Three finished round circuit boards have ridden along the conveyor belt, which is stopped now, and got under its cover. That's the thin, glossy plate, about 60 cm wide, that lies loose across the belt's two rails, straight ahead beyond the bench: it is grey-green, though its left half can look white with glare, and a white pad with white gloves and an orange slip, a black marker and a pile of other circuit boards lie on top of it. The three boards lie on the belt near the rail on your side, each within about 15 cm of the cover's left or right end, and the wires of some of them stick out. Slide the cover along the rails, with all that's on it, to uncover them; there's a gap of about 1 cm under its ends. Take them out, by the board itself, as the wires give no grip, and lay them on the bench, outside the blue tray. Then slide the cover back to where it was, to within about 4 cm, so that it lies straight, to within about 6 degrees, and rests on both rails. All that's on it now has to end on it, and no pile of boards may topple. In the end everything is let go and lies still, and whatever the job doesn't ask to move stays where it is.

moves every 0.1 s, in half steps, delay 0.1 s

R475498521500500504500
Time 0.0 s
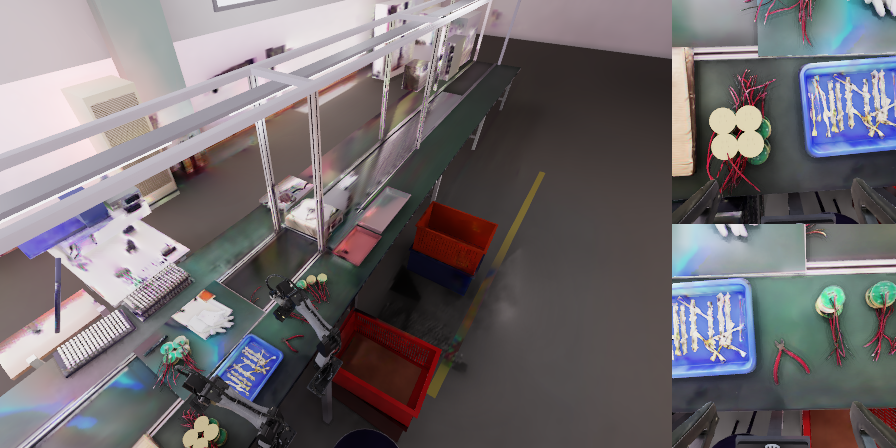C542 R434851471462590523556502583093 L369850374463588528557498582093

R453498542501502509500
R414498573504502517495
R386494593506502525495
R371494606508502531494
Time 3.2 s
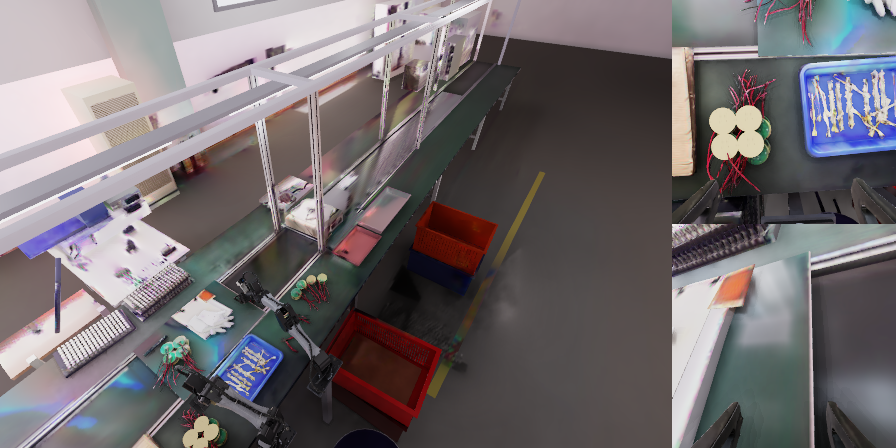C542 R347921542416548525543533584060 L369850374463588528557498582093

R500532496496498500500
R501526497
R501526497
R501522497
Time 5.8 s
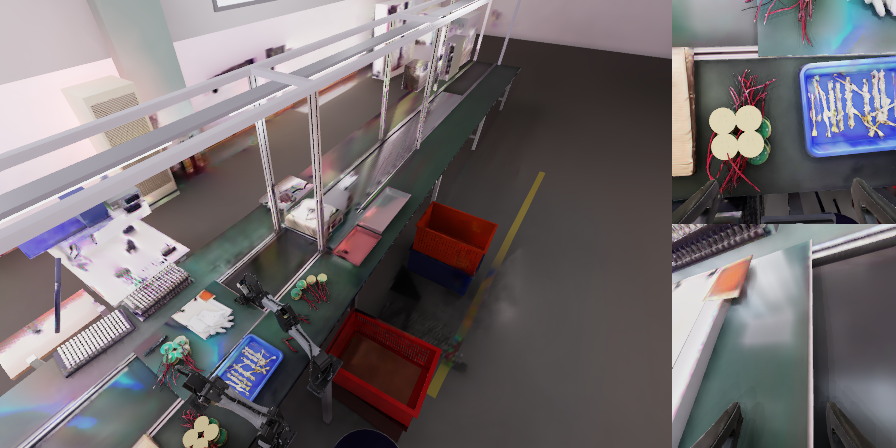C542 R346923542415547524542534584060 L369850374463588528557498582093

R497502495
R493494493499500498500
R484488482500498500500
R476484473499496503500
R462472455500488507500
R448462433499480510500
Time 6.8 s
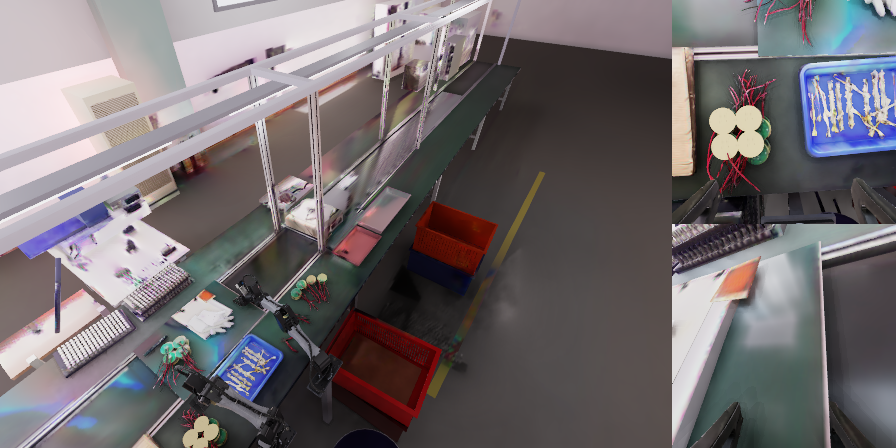C542 R345923540413545523540534585060 L369850374463588528557498582093

R360284302522426553500
R348272283523424554500
R337270269524424556500
R325268254524424556500
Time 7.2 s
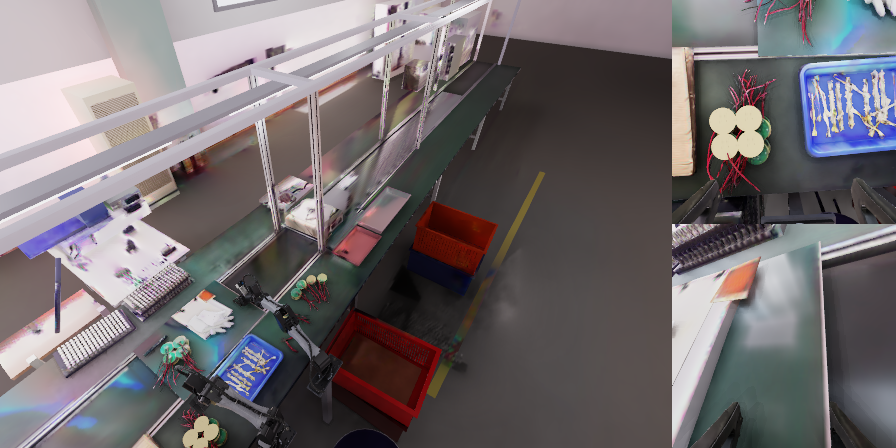C542 R344923540414545523541535584060 L369850374463588528557498582093

R314266237525424558500
R304262221525422558500
R309262225525420558500
R306260213524418560500
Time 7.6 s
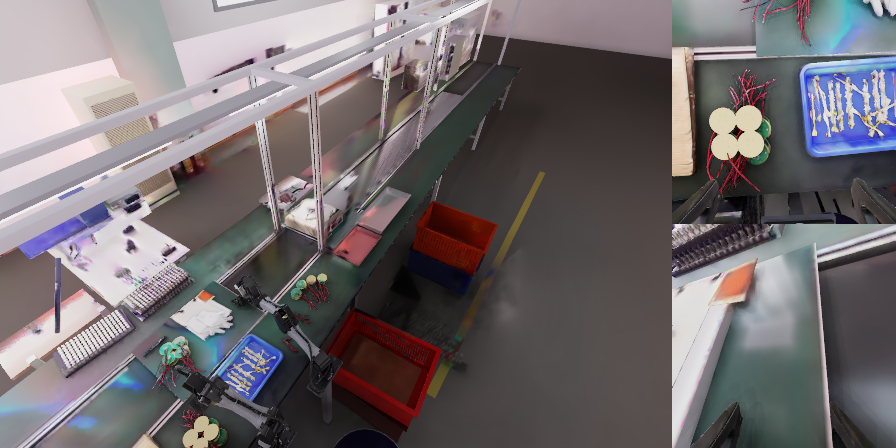C542 R341923538415545526543535583061 L369850374463588528557498582093

R316260221524416560500
R317258218525416562500
R316256214525416562500
R317254211526418564500
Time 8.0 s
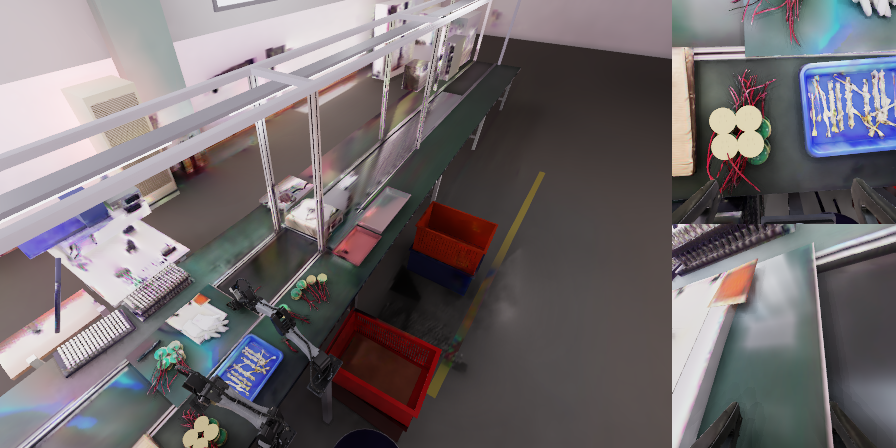C542 R336923531415546525543535583061 L369850374463588528557498582093

R327254224526418564500
R330252217524416563500
R331250212524416563500
R335250202521416563500
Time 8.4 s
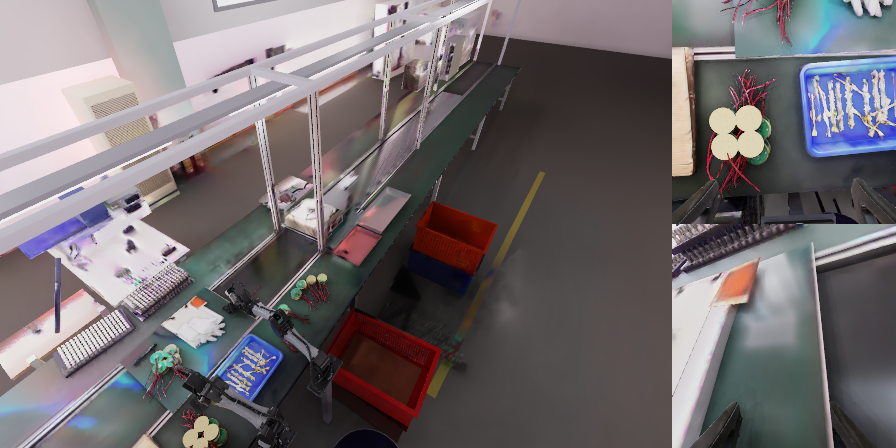C542 R331923526415546525543535583061 L369850374463588528557498582093

R344250213521416563500
R348248204520416561500
R351248213520414561500
R354248209517414560500
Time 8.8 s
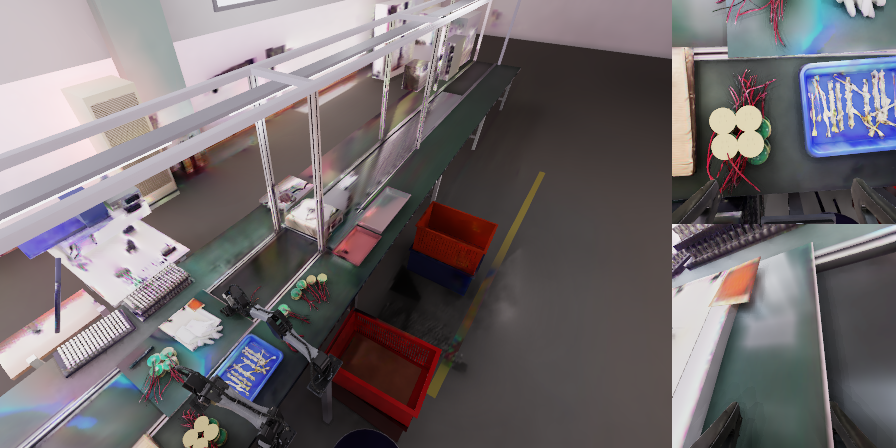C542 R329923521415547526544534583061 L369850374463588528557498582093

R352248208516414559500
R357248214516414559500
R359248222515414561500
R363248227515414561500
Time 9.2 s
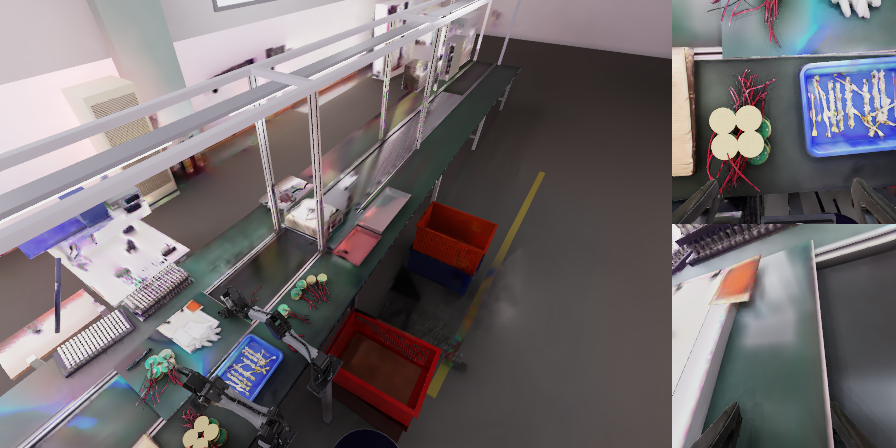C542 R327923519416548525544534583061 L369850374463588528557498582093

R365248231515414561500
R366246232515414561500
R366248232515414561500
R366246232515414561500
R366246232515414561500
R367248220514404562500
R369248207512394564500
R367248189511394562500
R365248190511394562500
R366248192511396562500
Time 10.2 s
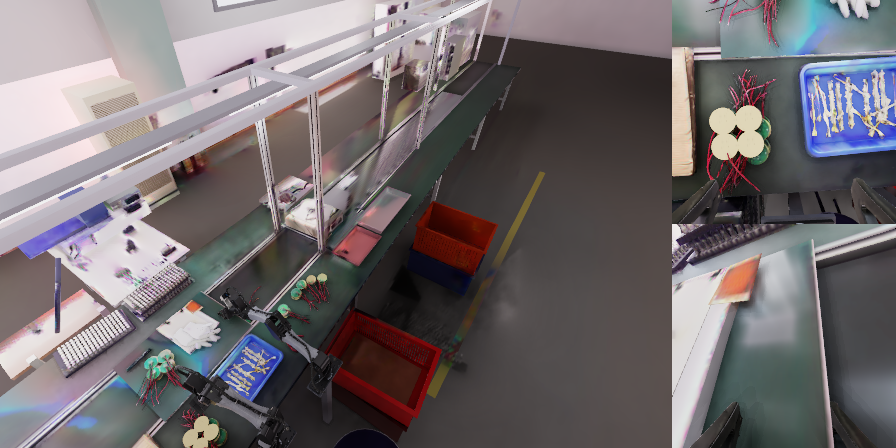C542 R327923518416548525544534583061 L369850374463588528557498582093

R367248193511396562500
R368248198512396564500
R370248201510398565500
R369248204510398565500
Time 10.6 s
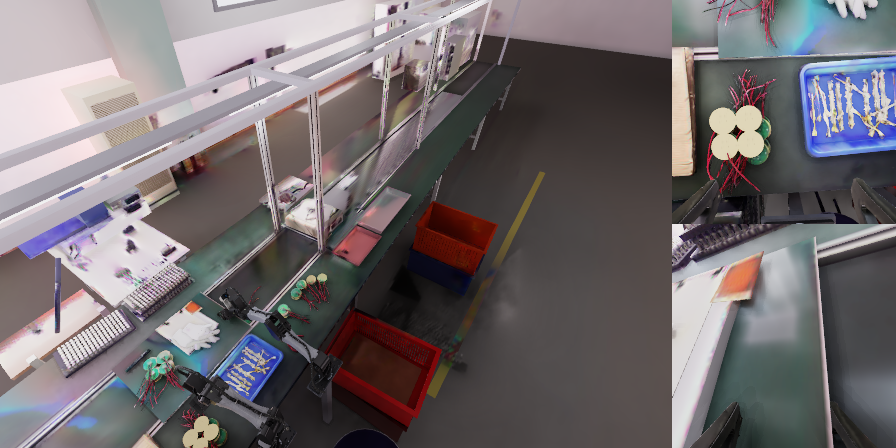C542 R327923516416548524543535583061 L369850374463588528557498582093

R368248188509398563500
R367246189509398563500
R368248191509398563500
R369248197509400563500
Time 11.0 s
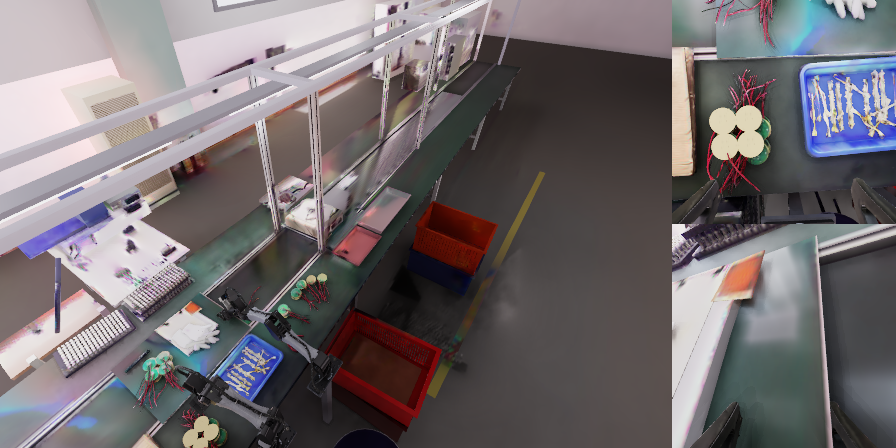C542 R326923514416549522542535584061 L369850374463588528557498582093

R369246190508400561500
R374246196508404561500
R374246189507404560500
R379246200508406561500
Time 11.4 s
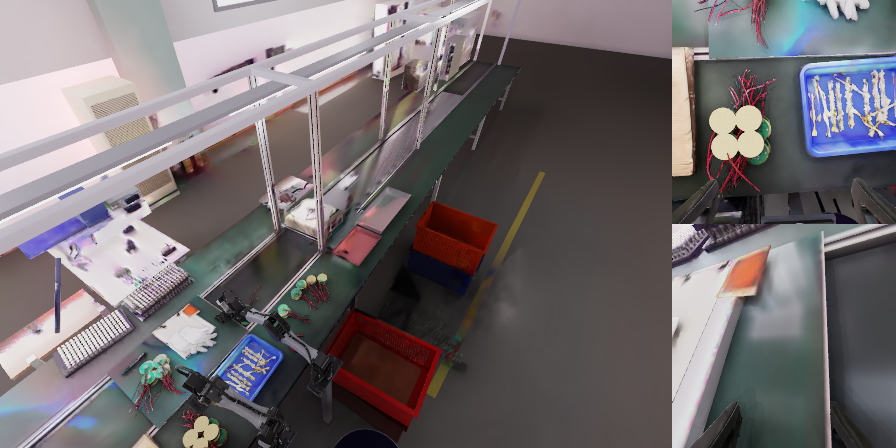C542 R324923509415550518540536585061 L369850374463588528557498582093

R379244205508408561500
R381246208506410562500
R396236284516432563500
R409228356524452563500
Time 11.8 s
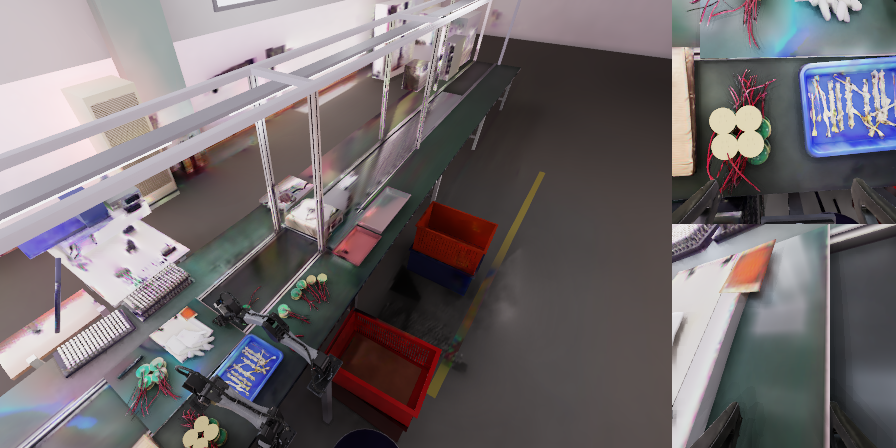C542 R323923504416551515538537585061 L369850374463588528557498582093

R431252425528472556500
R449276487530490547500
R476292541533506541500
R501304594538524533500
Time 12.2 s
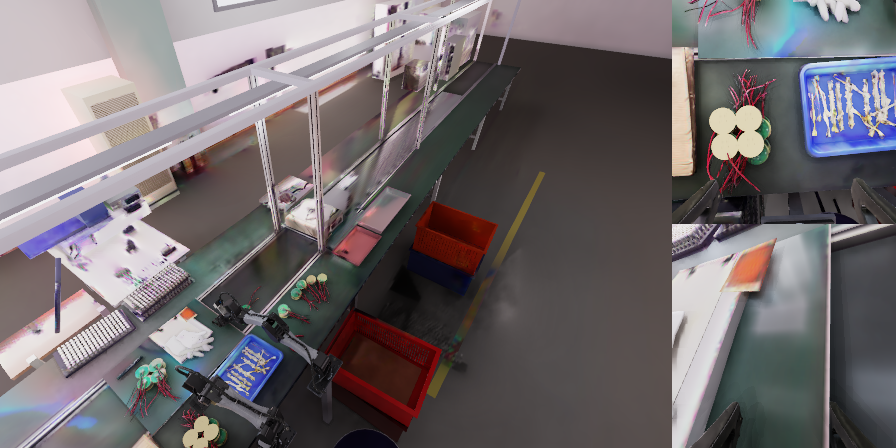C542 R323923504416551516538536585060 L369850374463588528557498582093

R505302582532518532500
R503314557524508530500
R513304544521506525500
R521300534517508520500
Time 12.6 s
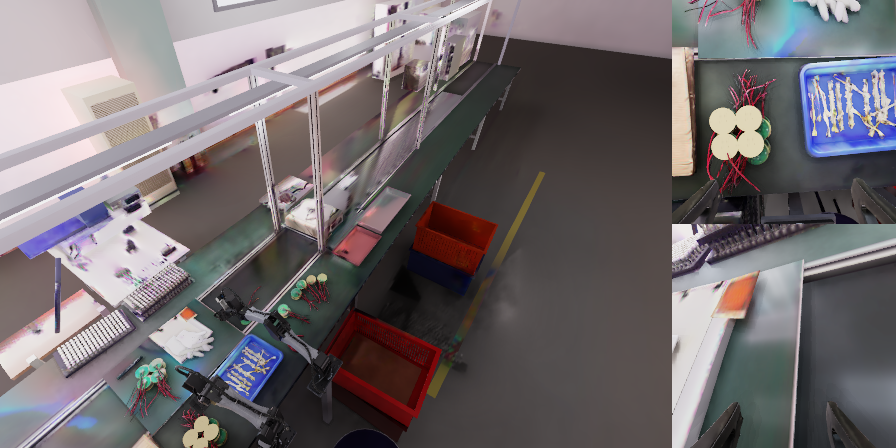C542 R326915513416549524544534583060 L369850374463588528557498582093

R534334528510516505500
R543368527505524497500
R558408527499530487506
R567438524496532479506
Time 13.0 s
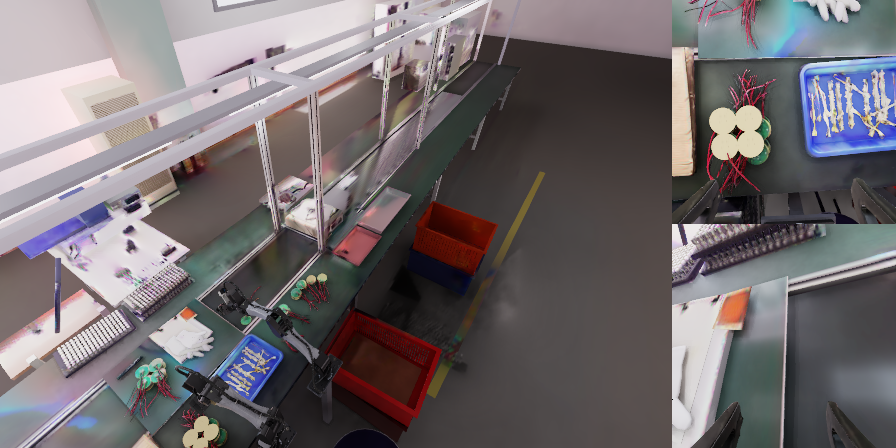C542 R334907515423557529553532578062 L369850374463588528557498582093

R580446525496536474506
R589440529497538473500
R596428529502538473505
R600418531506538475500
